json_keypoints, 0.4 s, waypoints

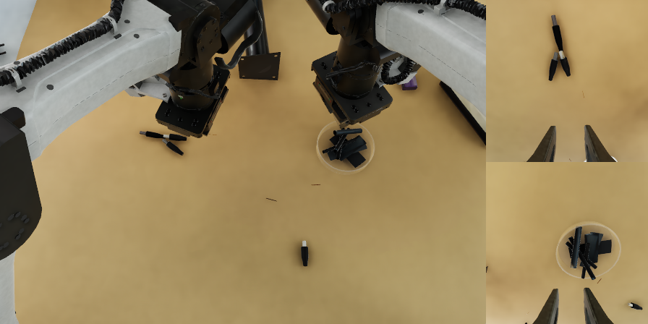R 351 -133 83, -1 0 -100, -88 -48 1, 25. L 335 76 85, 4 3 -100, 93 -36 3, 28. Camera 2 -3 711, 40 2 -92, 1 -100 -1
{"right": {"points": [351.8, -133.7, 203.4, 370.4, -122.6, 83.2, 330.9, -144.1, 83.5]}, "left": {"points": [329.7, 72.4, 204.4, 357.5, 66.7, 85.3, 312.5, 84.3, 83.8]}}

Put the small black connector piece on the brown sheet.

{"right": {"points": [351.8, -133.7, 203.1, 370.8, -122.4, 82.9, 330.2, -144.4, 83.3]}, "left": {"points": [349.9, 90.7, 189.4, 375.0, 97.2, 69.8, 328.0, 107.2, 70.1]}}
